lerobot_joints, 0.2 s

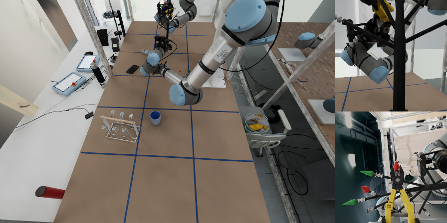R joints 51 -61 94 37 118 142, 402 -138 526, -8 97 21, -10 20 -97, 41. L joints -45 -136 -72 -209 -137 -34, 421 18 369, -26 -95 -17, -96 26 0, 15. Camera 373 1108 1006, 2 -57 -82, -100 -4 0
{"right_j1.pos": 51.0, "right_j2.pos": -61.0, "right_j3.pos": 94.3, "right_j4.pos": 36.8, "right_j5.pos": 118.3, "right_j6.pos": 141.9, "right_grip.pos": 47, "left_j1.pos": -45.4, "left_j2.pos": -135.8, "left_j3.pos": -71.7, "left_j4.pos": -209.2, "left_j5.pos": -137.1, "left_j6.pos": -33.6, "left_grip.pos": 18}

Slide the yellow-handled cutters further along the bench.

{"right_j1.pos": 49.6, "right_j2.pos": -60.2, "right_j3.pos": 90.6, "right_j4.pos": 41.7, "right_j5.pos": 113.9, "right_j6.pos": 153.7, "right_grip.pos": 42, "left_j1.pos": -45.4, "left_j2.pos": -135.8, "left_j3.pos": -71.7, "left_j4.pos": -209.2, "left_j5.pos": -137.1, "left_j6.pos": -33.6, "left_grip.pos": 0}
